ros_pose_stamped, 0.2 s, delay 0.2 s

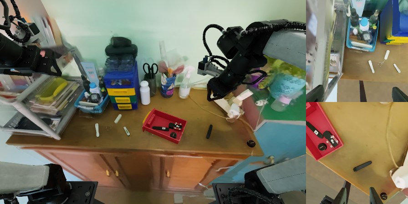R 284 -220 205, 18 15 -97, 58 -81 -1, 32. L 273 354 320, 47 0 -88, -1 -100 0, 94. Camera -79 -4 555, 69 2 -72, 1 -100 -1
right_pose: {position: {x: 0.2838, y: -0.2196, z: 0.2053}, orientation: {x: -0.946, y: -0.302, z: -0.111, w: 0.043}}
right_gripper: {position: 0.0316}
left_pose: {position: {x: 0.2726, y: 0.3538, z: 0.3204}, orientation: {x: 0.970, y: -0.003, z: 0.244, w: 0.002}}
left_gripper: {position: 0.0940}

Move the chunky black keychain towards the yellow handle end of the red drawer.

right_pose: {position: {x: 0.2845, y: -0.1185, z: 0.1260}, orientation: {x: -0.841, y: -0.540, z: -0.026, w: 0.008}}
right_gripper: {position: 0.0306}
